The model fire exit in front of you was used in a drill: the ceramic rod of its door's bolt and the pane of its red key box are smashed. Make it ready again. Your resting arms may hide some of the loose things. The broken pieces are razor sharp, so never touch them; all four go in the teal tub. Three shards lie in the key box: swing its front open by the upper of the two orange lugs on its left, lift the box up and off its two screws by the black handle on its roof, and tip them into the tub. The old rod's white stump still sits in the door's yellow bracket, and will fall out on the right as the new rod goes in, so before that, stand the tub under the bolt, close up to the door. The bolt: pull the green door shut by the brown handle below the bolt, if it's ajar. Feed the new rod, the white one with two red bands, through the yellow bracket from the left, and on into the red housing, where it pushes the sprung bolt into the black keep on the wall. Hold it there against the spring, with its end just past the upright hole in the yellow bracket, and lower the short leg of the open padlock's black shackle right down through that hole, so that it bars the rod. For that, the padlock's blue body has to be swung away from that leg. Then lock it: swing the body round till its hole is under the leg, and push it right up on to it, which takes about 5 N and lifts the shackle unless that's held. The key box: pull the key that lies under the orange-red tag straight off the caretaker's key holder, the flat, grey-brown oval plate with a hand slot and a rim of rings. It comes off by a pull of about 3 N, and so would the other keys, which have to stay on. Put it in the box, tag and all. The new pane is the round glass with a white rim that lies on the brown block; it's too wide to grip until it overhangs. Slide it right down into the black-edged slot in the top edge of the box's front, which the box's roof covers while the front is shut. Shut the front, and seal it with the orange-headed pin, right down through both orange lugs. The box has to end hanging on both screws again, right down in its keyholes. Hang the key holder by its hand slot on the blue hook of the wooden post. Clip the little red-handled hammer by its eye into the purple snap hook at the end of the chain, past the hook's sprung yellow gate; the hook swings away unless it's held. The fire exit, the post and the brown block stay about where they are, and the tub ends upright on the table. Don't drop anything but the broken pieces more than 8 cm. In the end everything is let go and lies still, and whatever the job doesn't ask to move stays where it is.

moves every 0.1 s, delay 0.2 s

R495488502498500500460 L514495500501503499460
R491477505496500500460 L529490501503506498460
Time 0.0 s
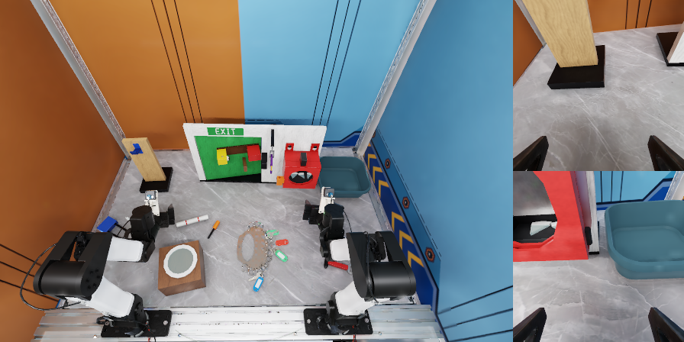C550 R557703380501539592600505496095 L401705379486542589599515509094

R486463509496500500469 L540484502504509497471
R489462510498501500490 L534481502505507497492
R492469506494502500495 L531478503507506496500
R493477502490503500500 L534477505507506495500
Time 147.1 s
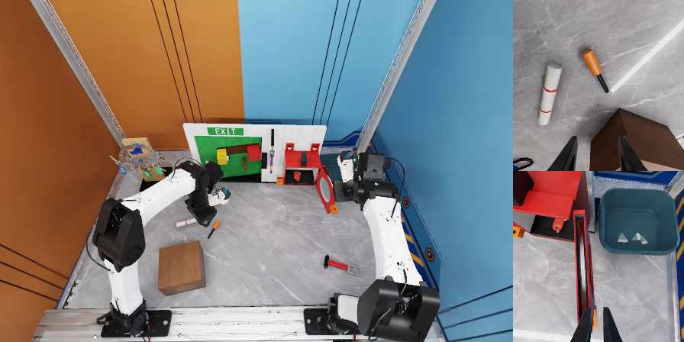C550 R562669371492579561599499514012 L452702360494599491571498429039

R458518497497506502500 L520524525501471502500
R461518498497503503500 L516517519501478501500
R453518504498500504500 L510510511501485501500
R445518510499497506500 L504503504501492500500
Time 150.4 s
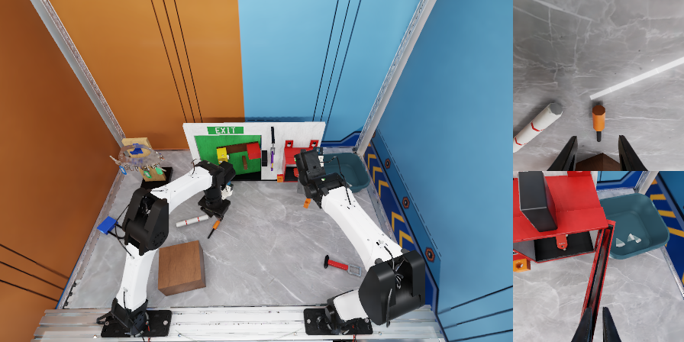C550 R547668378525572565596488476011 L457714365494599488589499454039

R502480505503487507500 L501521501503499498500
R506482500500481508500 L501514501
R507483497499478509500 L500509500
R501483498501481506500 L500504500
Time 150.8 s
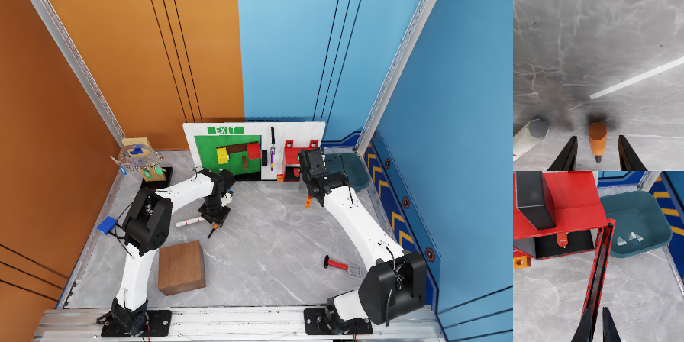C550 R550668377516577562598492484011 L457721365496599490589499454039

R500484496501482505500 L499503499
R500484494501483504500 L498503497
R502485492500484504500 L498503497
R499485492500486503500 L498502497
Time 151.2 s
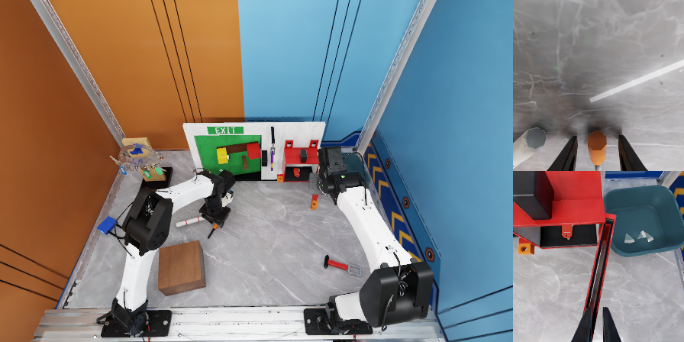C550 R553668376505579561600497496011 L457721366496600491589499454039

R498487492500488502500 L498501498
R498488492501489502500 L498501498
R499490490500489502500 L498501498
R499493489499490502500 L498501498
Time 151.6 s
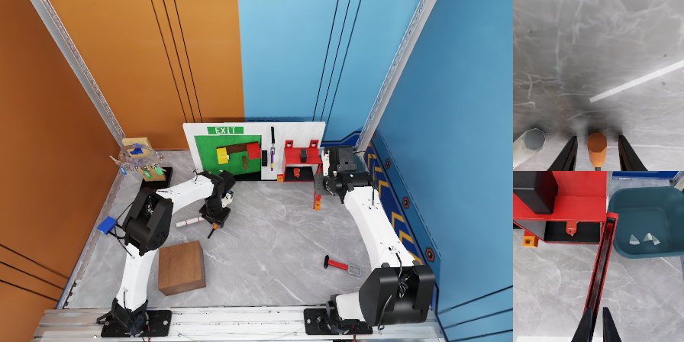C550 R554668376498580560600499504011 L457722366496600491589499454039

R498493489499491502500 L498501498
R497493489499493501500 L498501498
R496493489499495501500 L498501498
R495493489499495501500 L499501498
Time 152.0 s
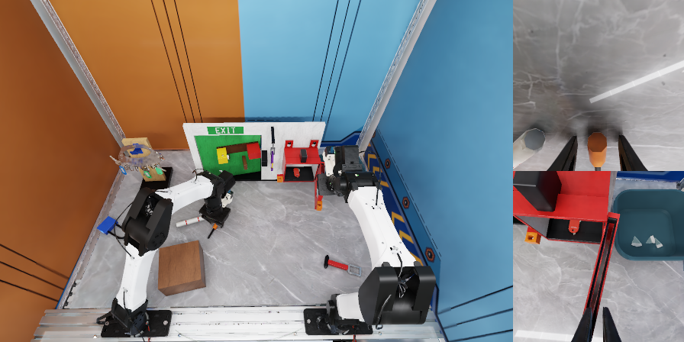C550 R555668376494580560600500510011 L457722366496600492589499454039

R496493489499496501500 L499501498
R495493489499496501500 L499501498
R496493490499496501500 L498501498
R496493490499497501500 L499501498
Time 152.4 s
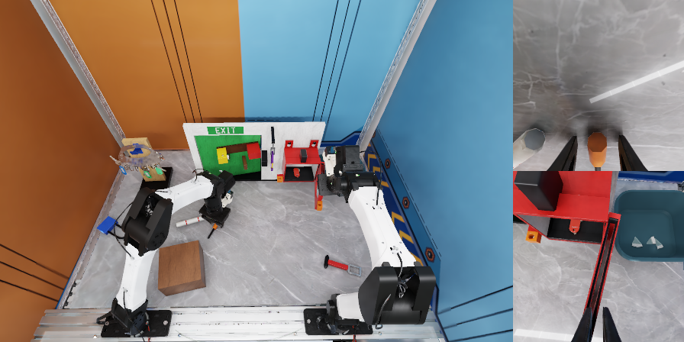C550 R555668376493580560599500511011 L457722366496600492589499454039

R496494490499497501500 L499501498
R496494490 L499501498
R496495490 L499501498
R497496491 L499501498
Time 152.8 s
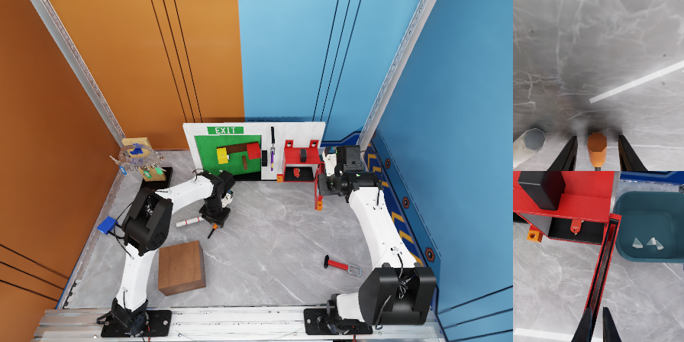C550 R555668376493579560599500512011 L457722366496600492589499454039

R497496491 L499501498
R498495495 L498500498
R501497501 L499500498
R504498510503503499500 L499501498
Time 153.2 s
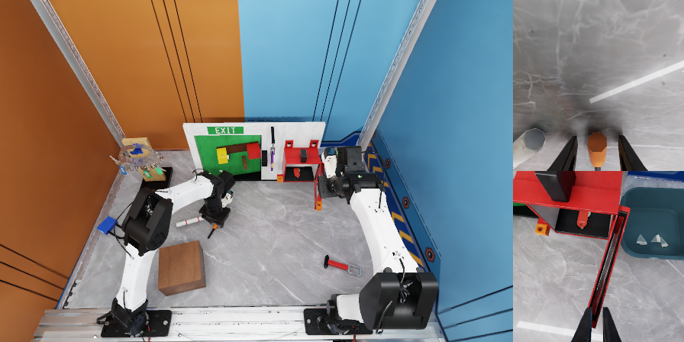C550 R553668370488583554599504516011 L457722366496600492589499454039

R505493518507503498500 L499501498
R505491520509503498500 L498501498
R505491520509503498500 L499501498
R504489519509502498500 L499501498
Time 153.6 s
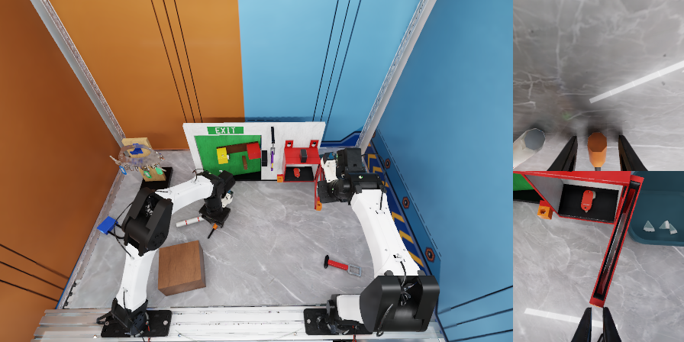C550 R553670368488585552599504516011 L457722365496600492589499454039

R504490518509502499500 L499501498
R503490517509502499500 L499501498
R503490517509502499500 L499500498
R500493510506501500500 L499500499499500501461
